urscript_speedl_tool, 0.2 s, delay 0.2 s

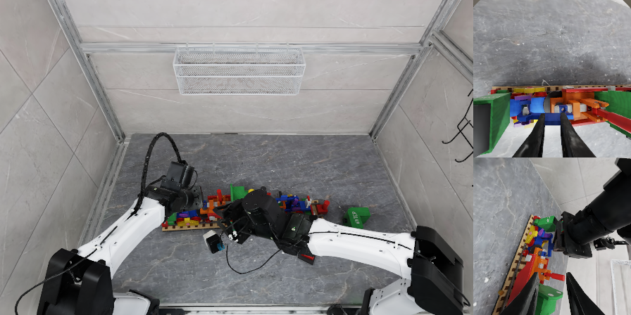R -43 677 350, -76 50 43, -25 -82 51, 37. L -131 747 446, 17 84 51, 97 -23 6, 21. Camera 888, 1 77 64, 100 -1 0

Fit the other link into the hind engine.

speedl(in_tool([0.000, 0.000, 0.000, 0.00, 0.00, 0.00]), a=5) # right
rq_move(152) # right
speedl(in_tool([0.001, 0.001, -0.001, 0.00, 0.00, 0.00]), a=5) # left
rq_move(228) # left
